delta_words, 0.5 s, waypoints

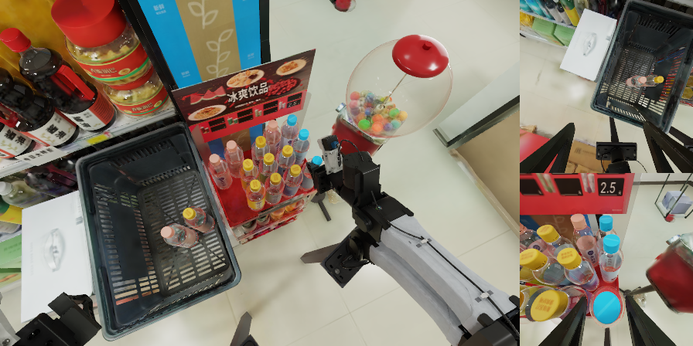R 162 627 279, -35 57 74, 91 1 42, 51. L -298 406 -81, -30 90 32, 73 0 68, 92. Camera 830, 0 93 36, 100 0 0

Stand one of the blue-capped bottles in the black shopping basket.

R up 1 tipaway 1 cw 1 close 39 L right 0
